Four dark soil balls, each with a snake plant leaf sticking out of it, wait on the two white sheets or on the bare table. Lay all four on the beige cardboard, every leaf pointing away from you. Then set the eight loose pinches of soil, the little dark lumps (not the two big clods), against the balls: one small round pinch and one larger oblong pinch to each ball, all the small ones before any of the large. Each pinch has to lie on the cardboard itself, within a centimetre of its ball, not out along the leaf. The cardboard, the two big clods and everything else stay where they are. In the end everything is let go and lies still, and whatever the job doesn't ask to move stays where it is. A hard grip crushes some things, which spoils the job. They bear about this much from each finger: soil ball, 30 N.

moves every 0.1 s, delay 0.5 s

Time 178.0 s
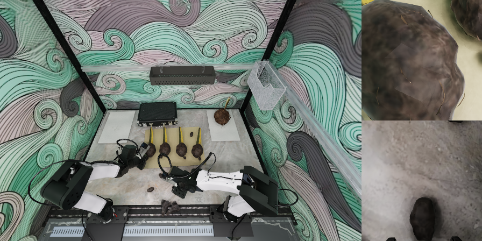C550 R493718313467593515542501591041 L447720360540572556582499443012

R493507504 L498498497
R494507504 L496492494
R495505503 L491483487
R496503503 L486476480
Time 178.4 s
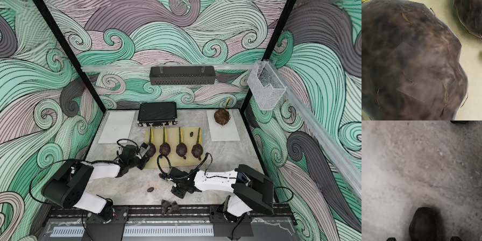C550 R492721314467593515543501590041 L447721361538573556583500444034

R497501502 L484477468497504502500
R498501502 L484486458493507504500
R498502502501501500495 L486500446489512506500
R498502502501501500495 L490508438487516508500
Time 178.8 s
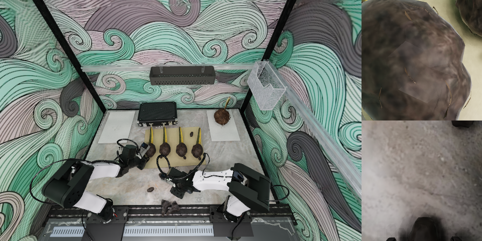C550 R491722314467593515543501590041 L447719361539572558583500444034

R498501501500501500490 L493512437486518508500
R499500501500500501490 L497514437486519508510
R499499501500500501490 L499515437486521508510
R499499500500500501490 L502514436487522509509
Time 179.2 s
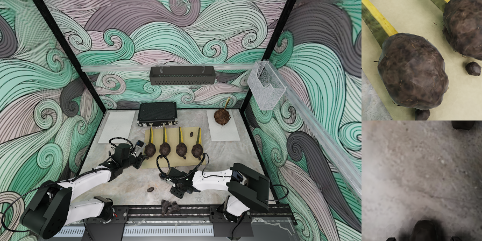C550 R490722314466593515543501590040 L445705355542568561581503441034

R500500500500500500490 L501511436488522509505
R500498500500500500490 L501509437489522508507
R500497500500500500490 L500506440489521508505
R500487500500500500490 L501505442490519508506
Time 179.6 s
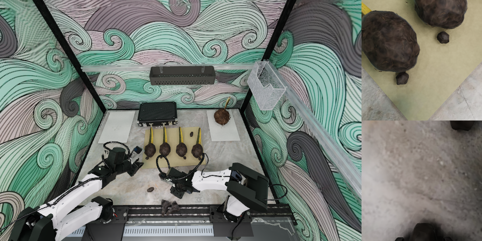C550 R490723315466593516543500590026 L444703342546573551571504430044

R501477500500500500495 L502504444491518507500
R500465507500503501495 L504512454493514507505
R496456516501505502495 L503519466494509507500
R495461528501510503505 L501521481495503506500
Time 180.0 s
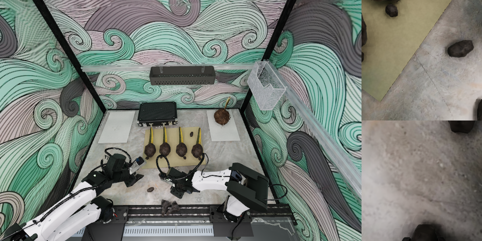C550 R490723315466593516543500590019 L446704326550579536555503417052

R498471537501514502500 L497523491495499505500
R501479539501515501500 L497520498496497503500
R500484541501516501500 L497514499498498502500
R498487543501517501500 L497510498
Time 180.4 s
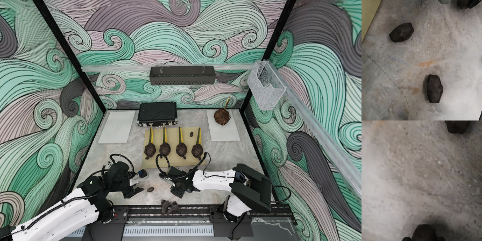C550 R489716316466592517544500590019 L451703312553582523536503407058

R497487544502517502500 L496508498
R496488545502517502500 L495509497
R495489544503516502500 L495509496
R495490540503515502500 L495509496498500502500
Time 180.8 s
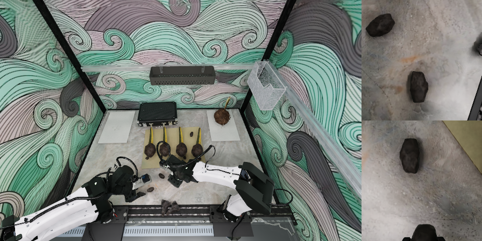C550 R488708328466591523557501582019 L451707310551584520536501407058

R496491533503512502500 L495508496
R496495527502510502500 L497504497
R495498523502508502500 L498502498
R494501521502506502500
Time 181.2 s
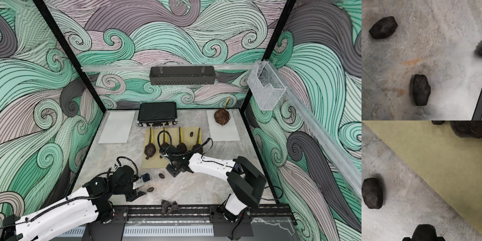C550 R486706341469590530570501571019 L452707311551584521536501407058

R494500519503505502500
R494497518503505502500 L499501498
R494494516504504502500 L499501498
R494495515504503502500 L499501498
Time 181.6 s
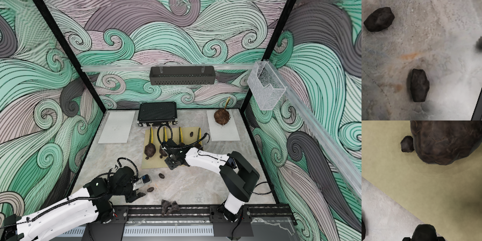C550 R485707349471590533577501564019 L451709310550584520536501407058

R495498514503502502500
R495501513503502502500
R495499512502502502500
R496497510502502502500
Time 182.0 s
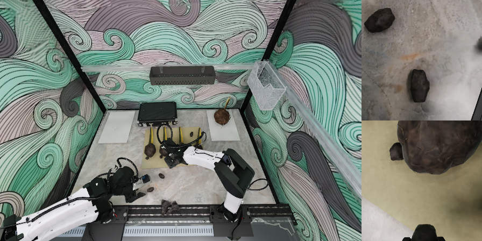C550 R485709351473590534579501561019 L451709310550584520536501407058

R497495509502502502500
R497495509502501502500
R497495508
R498495508
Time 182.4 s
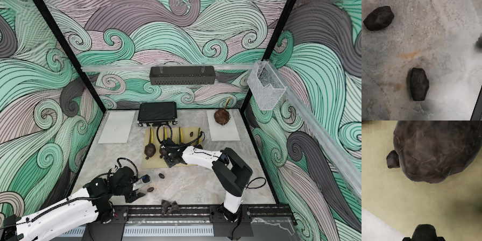C550 R484711353473589535580500560019 L450709310549585520536501407058

R498495506
R497496505
R498497503
hold
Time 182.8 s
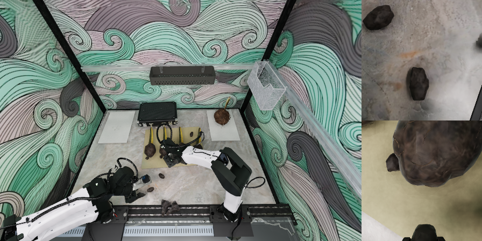C550 R484711353472589536580501560019 L450709310549585520536501407058

hold
hold
L503504502500498500500
L505508503500497500500
